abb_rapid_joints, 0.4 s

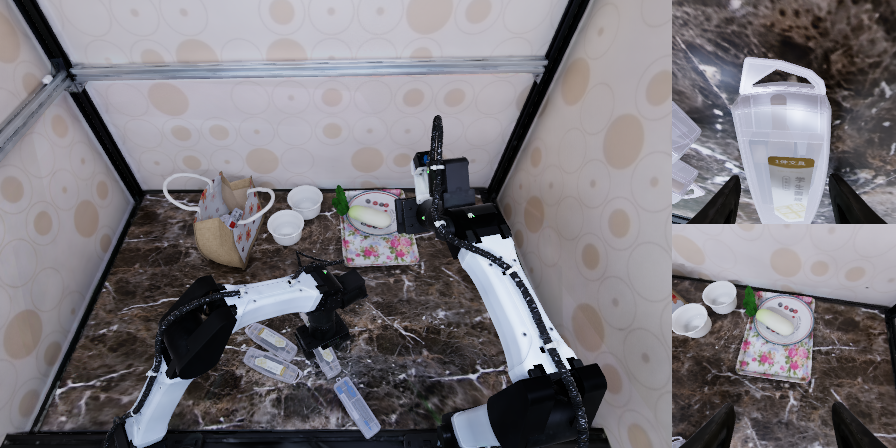R joints 10 81 86 -46 1 0, 393 -236 303, 74 12 -66, 17 -99 1, 71. L joints -57 128 97 -64 8 -84, 207 -39 18, -17 -1 -99, 48 -87 -7, 63. Camera -137 -69 882, 65 0 -76, -1 -100 0
T_ROB_R: MoveAbsJ [9.9,81.1,86.0,-46.4,1.2,-0.4], vmax, fine, tool0;
T_ROB_R: g_MoveTo 70.8;
T_ROB_L: MoveAbsJ [-56.7,127.7,96.8,-64.5,8.3,-84.0], vmax, fine, tool0;
T_ROB_L: g_MoveTo 63.2;

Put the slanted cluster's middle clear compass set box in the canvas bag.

T_ROB_R: g_MoveTo 71.9;
T_ROB_L: MoveAbsJ [-56.6,127.2,96.4,-64.1,8.6,-83.9], vmax, fine, tool0;
T_ROB_L: g_MoveTo 22.0;
